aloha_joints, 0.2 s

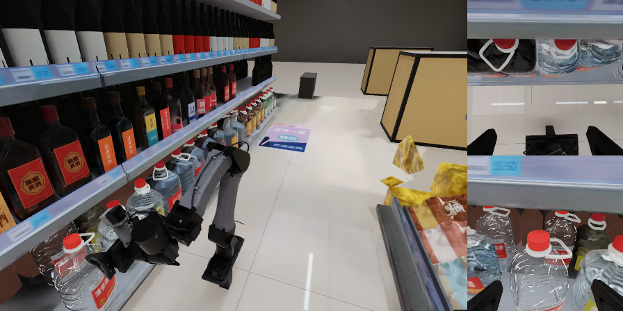R joints 79 74 42 11 72 18, 213 -42 259, 99 9 -12, 10 -99 4, 92. L joints 20 62 92 -91 11 18, 197 349 326, 50 -1 -87, -1 -100 0, 92. Camera -249 267 718, 32 -85 -43, -94 -35 0
[0.344, 1.085, 1.612, -1.587, 0.196, 0.315, 1.00, 1.370, 1.285, 0.741, 0.192, 1.264, 0.307, 1.00]

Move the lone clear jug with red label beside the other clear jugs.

[0.344, 1.085, 1.612, -1.587, 0.196, 0.315, 1.00, 1.382, 1.350, 0.705, 0.523, 1.316, 0.109, 1.00]
